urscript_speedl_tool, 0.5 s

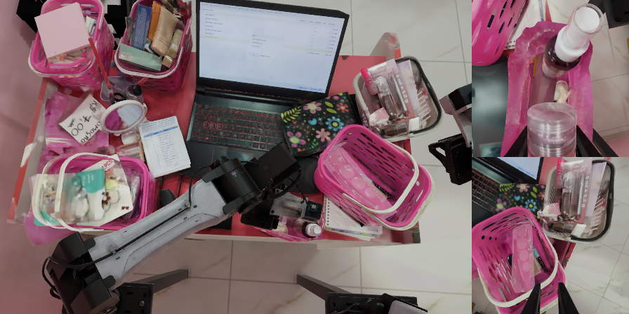R 358 591 186, -19 87 45, 93 1 37, 19. L 65 723 86, 38 92 -12, -27 -2 -96, 43. Camera 860, -3 96 28, 100 3 0

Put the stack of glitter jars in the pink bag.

speedl(in_tool([0.000, 0.000, 0.000, 0.00, 0.00, 0.00]), a=5) # right
rq_move(203) # right
speedl(in_tool([-0.011, 0.001, 0.025, 0.00, 0.00, 0.00]), a=5) # left
rq_move(153) # left
